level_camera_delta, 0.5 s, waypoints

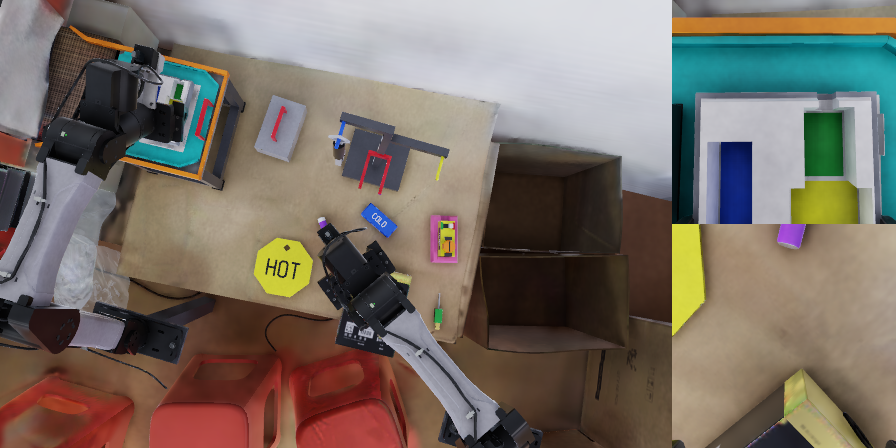R 28 910 -34, -13 98 17, 82 1 58, 87. L -319 812 263, 9 87 49, 97 3 -22, 76. Camera 1010, 0 100 6, 100 0 0

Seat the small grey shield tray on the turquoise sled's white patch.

R500500500500500500499 L504494497501502498459
